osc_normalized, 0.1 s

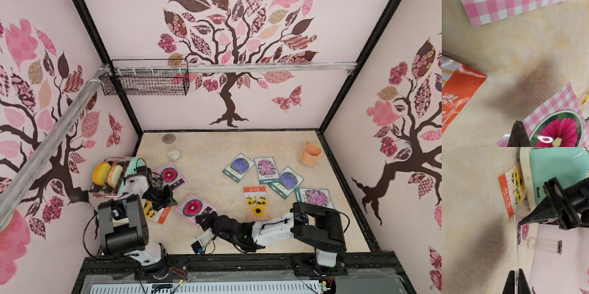R 162 165 90, 49 79 -38, 28 27 92, 4. L 246 280 56, 9 -51 -85, 42 -76 50, 0. Camera -129 73 881, 65 -1 -76, -2 -100 -1

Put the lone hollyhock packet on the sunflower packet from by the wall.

[0.000, 0.000, 0.000, 0.000, 0.000, 0.000, 1.00, -0.006, -0.005, -0.006, 0.000, 0.000, 0.000, 1.00]
